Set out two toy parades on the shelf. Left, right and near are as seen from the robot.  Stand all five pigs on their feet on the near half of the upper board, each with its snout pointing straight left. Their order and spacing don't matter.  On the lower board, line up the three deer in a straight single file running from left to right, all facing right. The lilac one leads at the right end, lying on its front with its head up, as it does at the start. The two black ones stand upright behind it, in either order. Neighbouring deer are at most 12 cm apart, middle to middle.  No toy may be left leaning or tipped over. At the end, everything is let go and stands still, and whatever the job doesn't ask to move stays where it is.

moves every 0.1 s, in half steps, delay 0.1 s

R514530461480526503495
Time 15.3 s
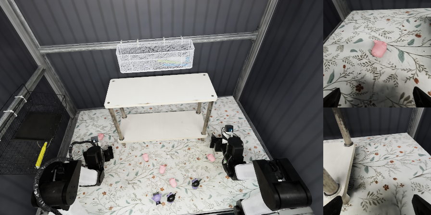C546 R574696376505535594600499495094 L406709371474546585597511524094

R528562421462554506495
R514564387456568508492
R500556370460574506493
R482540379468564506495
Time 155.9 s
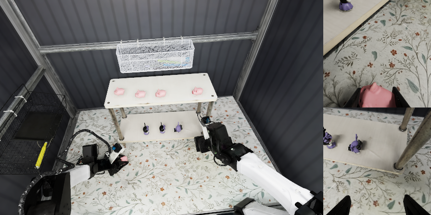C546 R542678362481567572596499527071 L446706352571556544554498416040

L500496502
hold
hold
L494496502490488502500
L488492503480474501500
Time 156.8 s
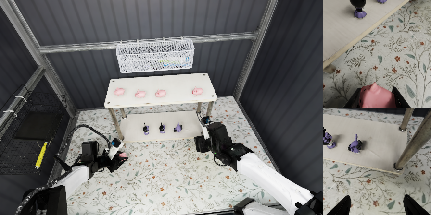C546 R542678362481567572596499527071 L446698353562560551566495425040

L477404521490436510500
L475406521490434508500
L473404517492434508500
L473396517494434506500
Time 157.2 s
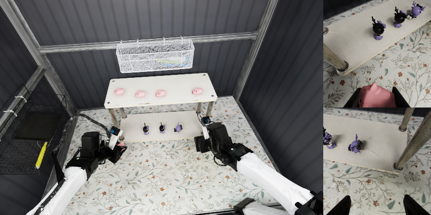C546 R542678362481567572596499527071 L446679357546561564582498443040

L471386517498434506500
L471382515502434506500
L467388512502434506500
L467400510500432506500
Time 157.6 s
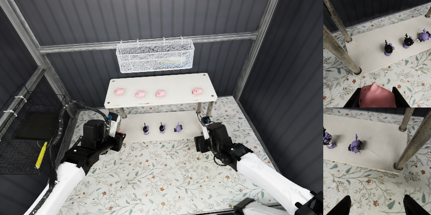C546 R542678362481567572596499527071 L448657359528560575594500465040

L465414512496432508500
L465422510494434508500
L468420508498436508500
L472414507502438508500
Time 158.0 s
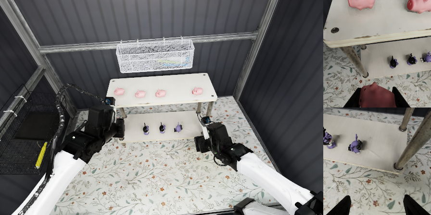C546 R542678362481567572596499527071 L449638361508559580599501489040

L479424519504440506500
L484434535504442504500
L487466557504448504500
L495492570504456502500
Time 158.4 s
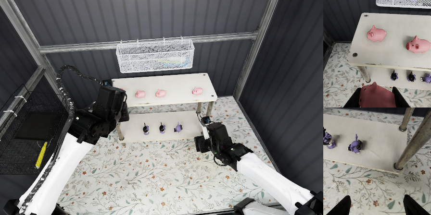C546 R542678362481567572596499527071 L451622365491555583599499511040

L498506576504462502500
L495506554504472504500
L490516550504476504500
L482528543500478506500
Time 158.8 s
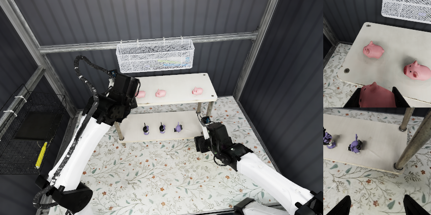C546 R542678362481567572596499527071 L454621376481555582597498524040

L484528549502480506500
L487532551500482508500
L484530547500484508500
L484518539504484506500
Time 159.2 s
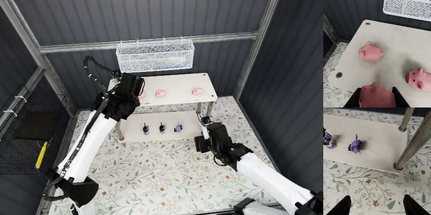C546 R542678362481567572596499527071 L455626381477556580596499528040

L479514529504486506500
L477514525504486506500
L475516525504486506500
L475522527502486506500
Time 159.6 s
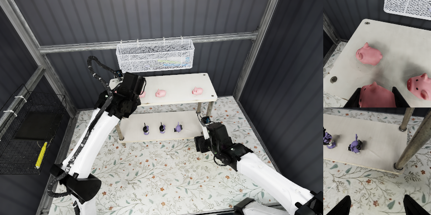C546 R542678362481567572596499527071 L454627383476556579595500530040

L475528527500488508500
L477528525500488508500
L481526521500490508500
L485518519500490508500
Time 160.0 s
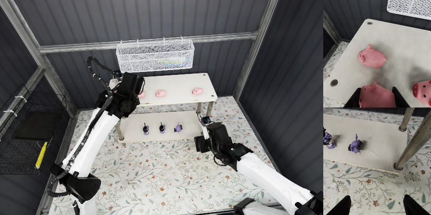C546 R542678362481567572596499527071 L453629384474556578595500531040

L485514517502490506500
L485514517502490506500
L483512515502490506500
L485514515502492506500
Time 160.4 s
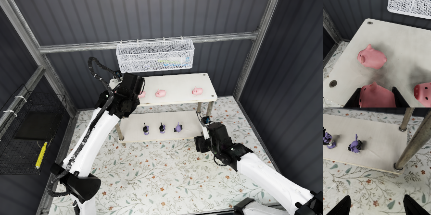C546 R542678362481567572596499527071 L452629385473556578595500532040

L489514512500494506500
L496510506
hold
hold
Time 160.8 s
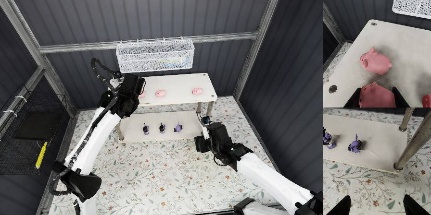C546 R542678362481567572596499527071 L451631387469555578593503535040

hold
hold
L502500498498502500525
L502500498500502500525
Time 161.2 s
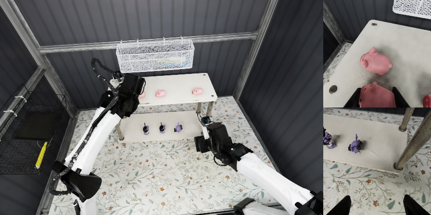C546 R542678362481567572596499527071 L451631387469555578593503536044

L502500498500500500516
hold
hold
hold
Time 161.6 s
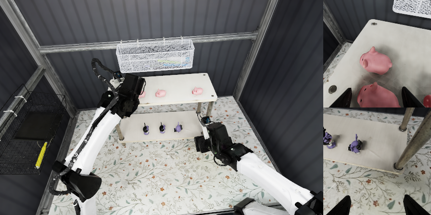C546 R542678362481567572596499527071 L451631387469555577593503536064

L495498486496498502500
L491498472492496504500
L492488454492494504500
L497474440494494504500
L515460443504494498500
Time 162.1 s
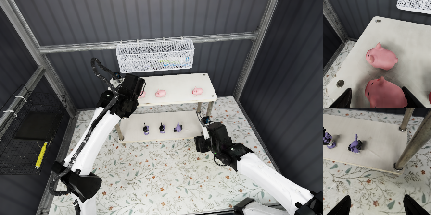C546 R542678362481567572596499527071 L450630384467557575593505537064

L526446451512492493500
L523462431508496494500
L516484409502500500500
L499502404494502504500
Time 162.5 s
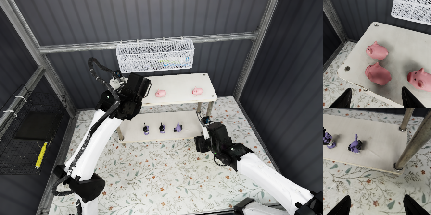C546 R542678362481567572596499527071 L455624376468554578593501537064

L482486411
L473470437504498498500
L474476453
L483488469
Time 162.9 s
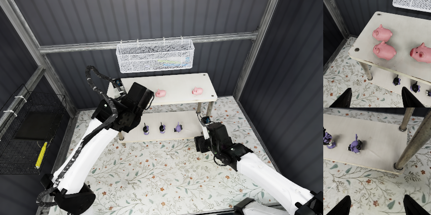C546 R542678362481567572596499527071 L455623364469555578594502535064

L491498480
L491498484
L491496486
L491494486
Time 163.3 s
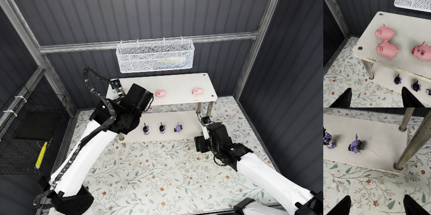C546 R542678362481567572596499527071 L455623363469555577593503536064

L491494486
L493492488
L492492490
L496494494
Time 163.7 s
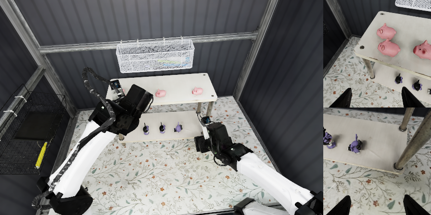C546 R542678362481567572596499527071 L454623362468555577593503536064

hold
hold
hold
hold
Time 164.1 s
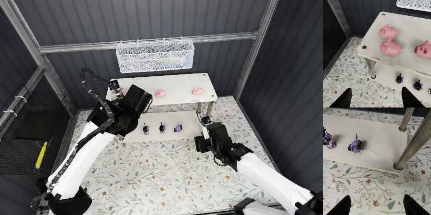C546 R542678362481567572596499527071 L454622361468555577593504536064

hold
hold
hold
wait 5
L502504502
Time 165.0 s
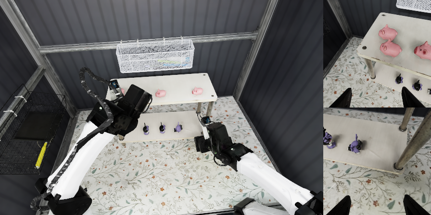C546 R542678362481567572596499527071 L454622361468555578593503536064

L502504502
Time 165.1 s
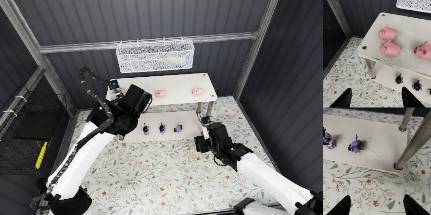C546 R542678362481567572596499527071 L454622361468555578593503536064

done
